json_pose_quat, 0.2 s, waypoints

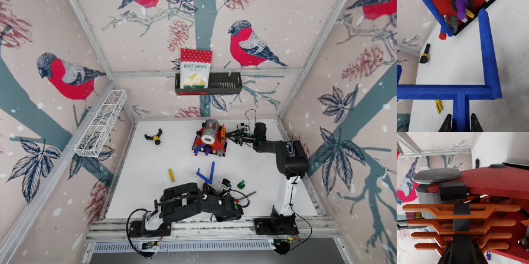R 466 -122 153, 28 96 -10, -9 -8 -99, 18. L 180 26 87, 86 32 -40, -14 -62 -78, 17. Camera -124 54 897, 64 1 -77, -1 -100 -2
{"right": {"position": [0.466, -0.122, 0.153], "rotation": [0.667, -0.731, 0.128, -0.074], "gripper": 0.018}, "left": {"position": [0.180, 0.026, 0.087], "rotation": [0.345, -0.792, 0.270, -0.425], "gripper": 0.017}}

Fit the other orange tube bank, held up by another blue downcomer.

{"right": {"position": [0.465, -0.119, 0.160], "rotation": [0.673, -0.726, 0.105, -0.093], "gripper": 0.004}, "left": {"position": [0.183, 0.007, 0.090], "rotation": [0.398, -0.748, 0.308, -0.433], "gripper": 0.002}}
